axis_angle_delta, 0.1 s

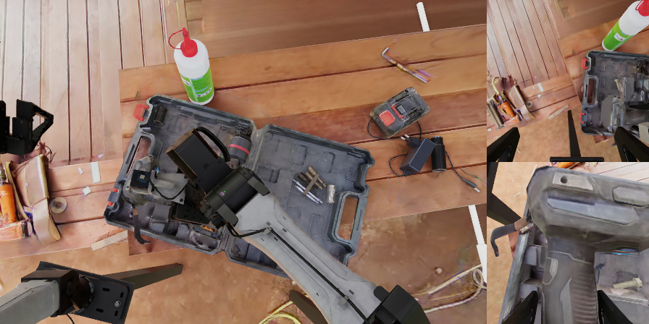R 230 147 104, -8 56 -83, 100 9 -3, 59. L 270 357 317, 48 0 -88, 2 -100 1, 95. Camera 157 -1 769, 25 5 -97, 22 -98 0

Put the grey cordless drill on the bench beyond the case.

right position: 3.8 -3.7 1.3; rotation: 0.00 -0.10 -1.00 11.1; gripper: 3.0
